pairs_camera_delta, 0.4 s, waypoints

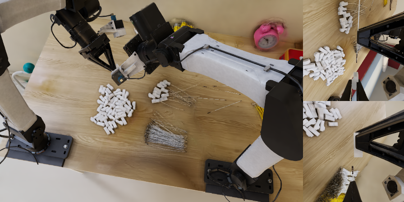R -57 -137 664, -48 -9 87, -58 -71 -39, 0. L -119 -101 648, 57 71 40, 51 7 -86, 9. Camera 704, 0 -41 -91

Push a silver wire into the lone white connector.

R: position x=-3 y=-3 z=-4 rotation rx=+0.5 ry=-1.3 rz=+0.3 grip=-1 | L: position x=+0 y=+0 z=+0 grip=-9
